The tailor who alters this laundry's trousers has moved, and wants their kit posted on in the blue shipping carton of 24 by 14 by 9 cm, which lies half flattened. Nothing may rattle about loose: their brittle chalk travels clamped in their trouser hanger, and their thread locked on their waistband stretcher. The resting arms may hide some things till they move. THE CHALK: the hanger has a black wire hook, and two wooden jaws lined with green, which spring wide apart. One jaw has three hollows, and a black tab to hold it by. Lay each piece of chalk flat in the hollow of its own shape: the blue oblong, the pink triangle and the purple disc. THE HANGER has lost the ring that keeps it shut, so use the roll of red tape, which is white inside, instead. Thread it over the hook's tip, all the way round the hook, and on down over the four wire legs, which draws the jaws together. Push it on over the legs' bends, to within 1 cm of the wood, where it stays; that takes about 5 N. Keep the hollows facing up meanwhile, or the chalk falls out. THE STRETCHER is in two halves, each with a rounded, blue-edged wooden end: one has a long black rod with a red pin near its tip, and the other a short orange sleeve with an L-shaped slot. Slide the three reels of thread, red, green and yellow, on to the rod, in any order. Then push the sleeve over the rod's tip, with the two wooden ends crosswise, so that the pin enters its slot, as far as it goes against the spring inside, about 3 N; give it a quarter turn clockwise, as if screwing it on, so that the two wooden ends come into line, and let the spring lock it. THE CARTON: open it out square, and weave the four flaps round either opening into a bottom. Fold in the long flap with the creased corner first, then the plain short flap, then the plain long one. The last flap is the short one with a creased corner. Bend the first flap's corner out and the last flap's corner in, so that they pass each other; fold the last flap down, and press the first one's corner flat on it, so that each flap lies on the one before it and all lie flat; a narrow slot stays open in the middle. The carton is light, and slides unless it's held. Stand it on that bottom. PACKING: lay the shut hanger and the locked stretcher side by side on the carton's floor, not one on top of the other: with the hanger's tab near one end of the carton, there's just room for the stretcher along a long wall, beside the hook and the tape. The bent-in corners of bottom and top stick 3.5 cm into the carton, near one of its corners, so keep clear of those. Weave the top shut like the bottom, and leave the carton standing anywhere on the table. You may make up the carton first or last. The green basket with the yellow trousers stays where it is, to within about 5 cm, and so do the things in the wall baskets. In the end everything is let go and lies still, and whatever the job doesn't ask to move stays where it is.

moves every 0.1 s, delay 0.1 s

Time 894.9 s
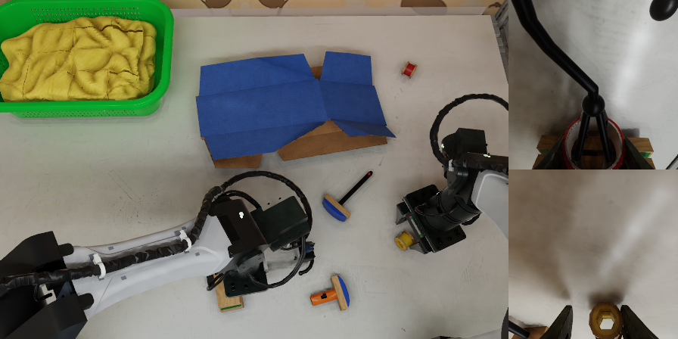C567 R567706306478598496541505409045 L494703288501600500518500402049

R495501483492499501500
R495500484492499501500
R495500484492500501500
R496500484493500501500
R496500484493500501500
R496500484493499501500
R496500483493499501500
R496500483493499501500
R495500483492499501500
R495499484493499501500
R496499484493499501500
R496499484493499501500
R496499484493499501500
R496499484493499501500
R496499484493499501500
R496499484493499501500
R496499486493500501500
R497500489495500501500
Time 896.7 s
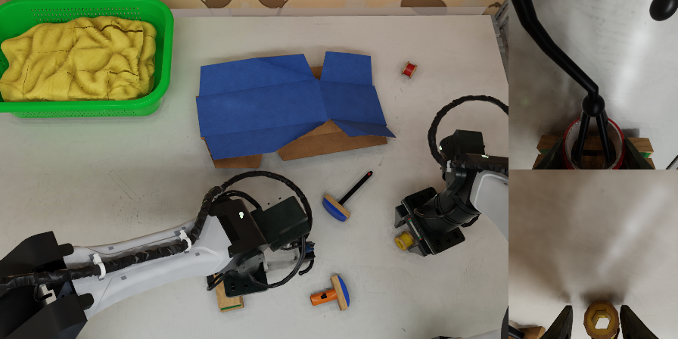C567 R566706304478597493542503409045 L494703288501600500518500402049

R498500493497500501500
R499500496
R499500497
R499500497
R499500497
R500500497499500501460 L500500500500500500514
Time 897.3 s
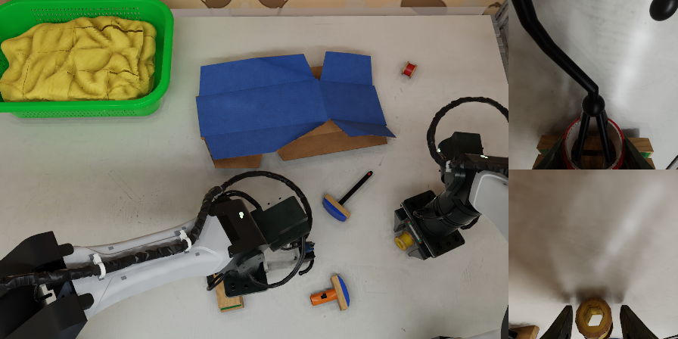C567 R566706303478597490542500409045 L494703288501600500518500402049

R499500498499500501460 L500500500500500500514
R500500498499500500473 L500500500500500500513
R500500498499501500473 L497500498
R500500498499500500473 L496499497
R500500498 L496499497
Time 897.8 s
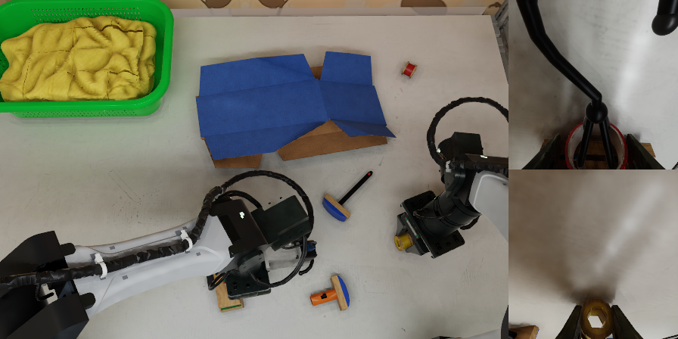C567 R566706303478597490542500409028 L495704288502600501518501402061

R501482504501502500490 L496483497
R503464509503504500490 L495467497
R507457523508507499490 L504461503501497498505
R510456535513510498490 L512460508503494494505
R511465535513511497490 L514464509504491491500
R513470535513512497490 L518468512505488489505
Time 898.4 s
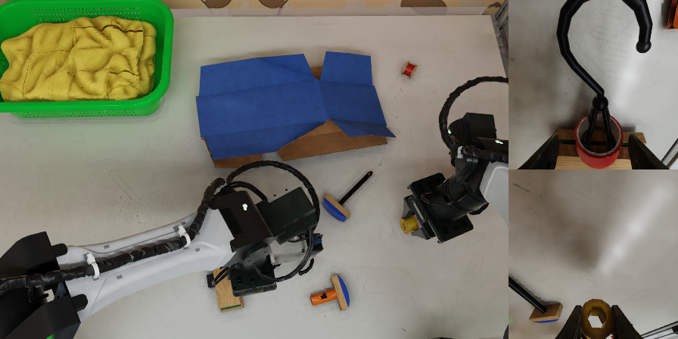C567 R566696309478598498538507408028 L498698290504600502520501402065

R515470538515513497490 L521471514506487487505
R516468541516513496490 L524472516507487486500
R517466545518514496490 L528473518508486484505
R518464548520514495490 L531474520509485483505
R519465548520514495490 L531474520509486483500
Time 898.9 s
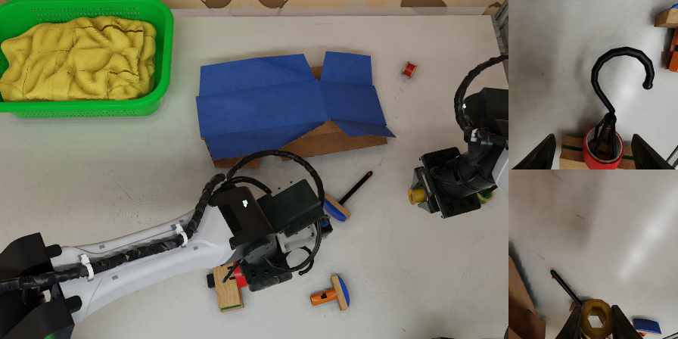C567 R569688320480597512526517405028 L504695294513599508533504406073

R520464549521514495490 L533476521509486482500
R521462551521514494490 L534479521509486482500
R521463551521514494490 L534481521508486482500
R522462553522514494490 L534486521508486483500
R522463554521514494490 L535491520508486483500
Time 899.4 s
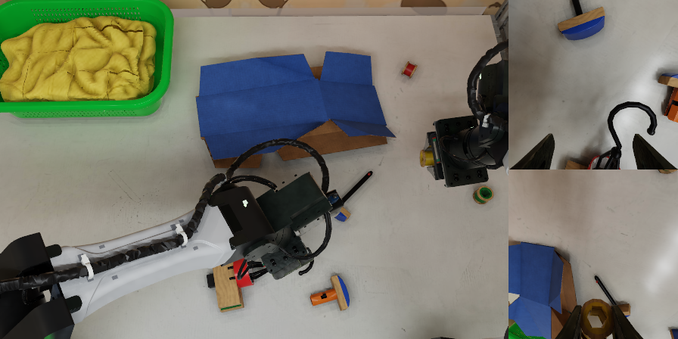C567 R573678333487594531514533407028 L513692301526594521548506413074

R521464552521514494490 L533495518508486484500
R518471542517511495490 L535499519508486483500
R515478530513508496490 L533502519508486484500
R512483522510505497490 L530504518507486485500
R510484520509504497490 L522500513505490488500
